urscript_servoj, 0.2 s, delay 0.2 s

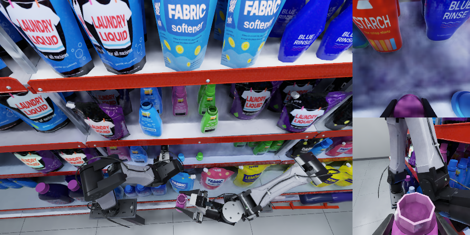R joints 112 50 17 28 41 1, -12 -2 226, 31 95 -7, 95 -31 3, 50. L joints -67 97 35 3 -43 -50, 236 64 25, 78 -7 -62, -9 -100 0, 31. Camera -136 -3 969, 54 1 -84, -3 -100 -3
servoj([1.9542, 0.8670, 0.3033, 0.4908, 0.7102, 0.0122]) # right
rq_move(116) # right
servoj([-1.1674, 1.6975, 0.6097, 0.0539, -0.7521, -0.8678]) # left
rq_move(170) # left

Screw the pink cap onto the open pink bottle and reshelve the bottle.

rq_move(232) # right
servoj([-1.1676, 1.6885, 0.6159, 0.0402, -0.7524, -0.8686]) # left
rq_move(255) # left
